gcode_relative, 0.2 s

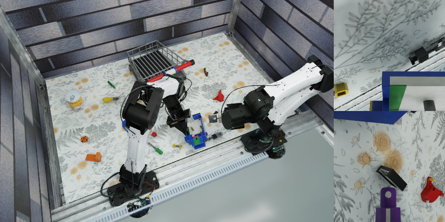R 106 -147 109, 60 8 -80, 79 -22 57, 18. L 120 24 66, -58 -20 -79, -25 -88 41, 6. Camera -344 303 955, 55 -22 -81, -38 -92 0

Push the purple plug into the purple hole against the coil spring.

T1 G91 G1 X-14.9 Y11.1 Z3.9 A-2.1 B-3.0 C7.1 S13.4
T2 G91 G1 X0.0 Y0.0 Z0.0 A0.0 B0.0 C0.0 S0.0
